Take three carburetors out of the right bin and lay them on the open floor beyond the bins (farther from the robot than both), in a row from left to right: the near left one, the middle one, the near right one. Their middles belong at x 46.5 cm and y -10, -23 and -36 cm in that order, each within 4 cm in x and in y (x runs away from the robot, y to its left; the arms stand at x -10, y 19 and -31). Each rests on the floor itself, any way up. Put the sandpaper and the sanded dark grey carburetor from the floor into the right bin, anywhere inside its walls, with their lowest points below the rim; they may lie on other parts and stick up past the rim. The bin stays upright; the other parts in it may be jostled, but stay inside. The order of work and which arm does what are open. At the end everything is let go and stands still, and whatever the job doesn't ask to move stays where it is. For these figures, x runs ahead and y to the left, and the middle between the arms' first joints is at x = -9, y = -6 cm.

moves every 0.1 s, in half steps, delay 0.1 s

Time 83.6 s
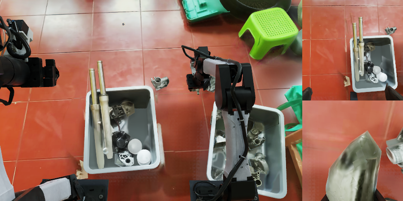C565 R552745376497599515599501514043 L425630324500587550600500500092

R480530553507502497490
R479530551506502497490
R487514539506502497490
R491510536508502498490
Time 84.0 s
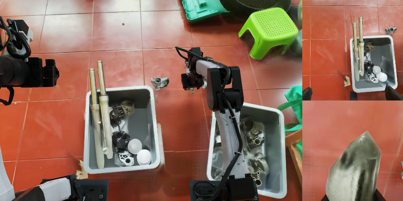C565 R547755382497599515599500514043 L425630324500587550600500500092

R495506536508502498490
R495506540508502498490
R496504531506502499490
R497502525506502497490
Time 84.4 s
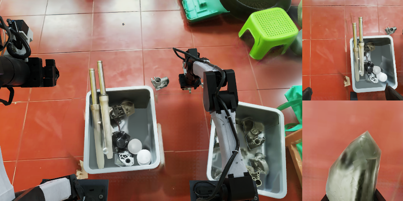C565 R546759385497599516599501513043 L425630324500587550600500500092

R500498522506502497490
R501496524506502499490
R503496524506502499490
R502496522508502498490
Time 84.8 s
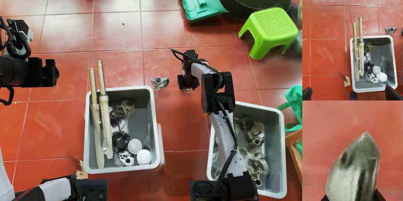C565 R545762386498599516599500513043 L425630324500587550600500500092

R504498520506500499490
R503498516
R505496513
R503496507
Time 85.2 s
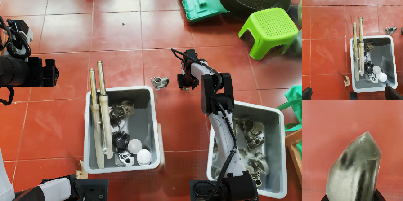C565 R545763388497598517599500513043 L425630324500587550600500500092

R503496507
R503496507
R505496507
R503496507
R503496507
R503496507
R503496506
R503496504
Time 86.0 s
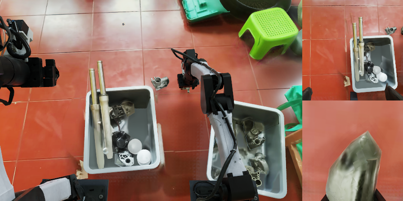C565 R545763388498598518599500513043 L425630324500587550600500500092

R503496504
R503496504
R503496504
R500496502
R500496502
R500496502
R500496502
R500496502
hold
R500496502502500500520
R500496502502500500520
R500498500500500500518
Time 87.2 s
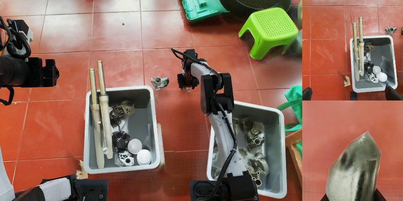C565 R545763389498598519599499513061 L425630324500587550600500500092

R501498496
R501498496
hold
R500466500
R499432506
R499388515
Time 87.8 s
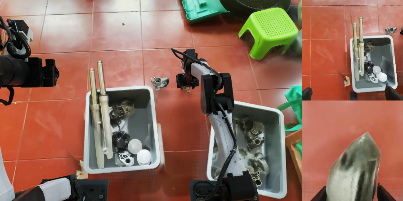C565 R545761387499599515599499513061 L425630324500587550600500500092

R498354529508500500500
R498342513510500500505
R502348487508500500505
R507372444502502500510
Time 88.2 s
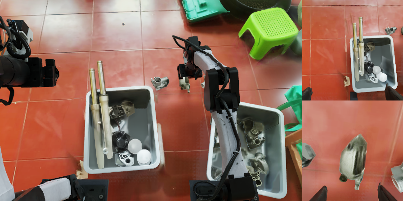C565 R545740389498598519599499513065 L425630324500587550600500500092

R510394417498502500508
R512406406498502500511
R512408406498502500508
R513404410500502500511
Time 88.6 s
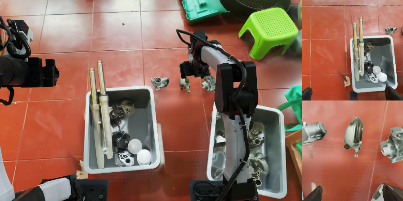C565 R547719374498598518599499513080 L425630324500587550600500500092

R513404410502502500508
R511422420500502500508
R509440433
R506474458
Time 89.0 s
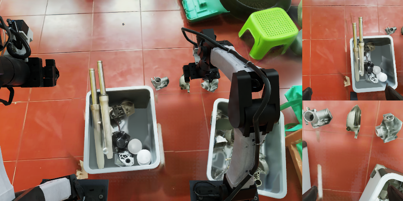C565 R548704364498598520599499513090 L425630324500587550600500500092

R505498473
R502510481
R503512483
R502506489
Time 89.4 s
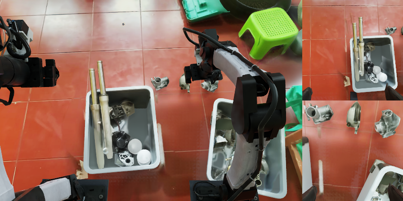C565 R548702360498598519599499513091 L425630324500587550600500500092

R501502496
hold
hold
hold
hold
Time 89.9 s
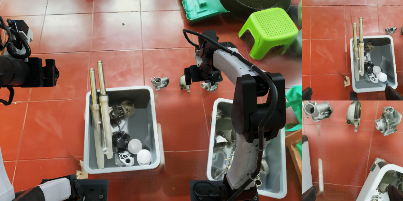C565 R549702359499598518599499513091 L425630324500587550600500500092

hold
hold
hold
hold
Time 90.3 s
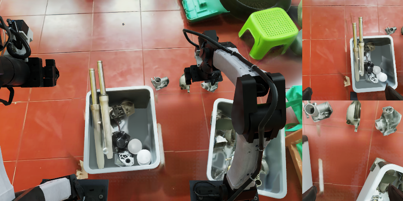C565 R549702359499598518599499512091 L425630324500587550600500500092

hold
hold
hold
hold
